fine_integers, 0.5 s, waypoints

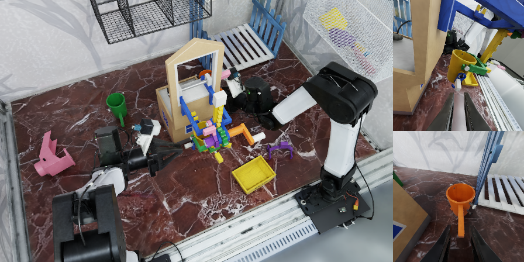R 445 -157 60, 88 28 -38, 31 -95 0, 32. L 253 85 148, -7 -99 -12, -94 2 35, 19. Camera -105 181 857, 47 -21 -86, -40 -92 0
44473,-15731,6005,-24494,-3892,-16387,3211,25306,8465,14848,14144,-10513,8474,1873

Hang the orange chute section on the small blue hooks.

44523,-15745,6131,-24493,-3892,-16388,1788,25295,8462,14874,14122,-10524,8483,1887
